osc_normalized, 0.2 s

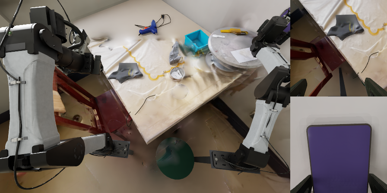R 665 -554 235, 62 -78 -3, -78 -62 0, 92. L 272 355 307, 47 1 -88, 2 -100 0, 92. Camera -25 83 675, 45 9 -89, 10 -99 -5

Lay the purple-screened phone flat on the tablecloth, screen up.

[-0.005, 0.006, 0.030, -0.002, -0.010, 0.001, -0.59, 0.000, 0.000, 0.000, 0.000, 0.000, 0.000, -1.00]
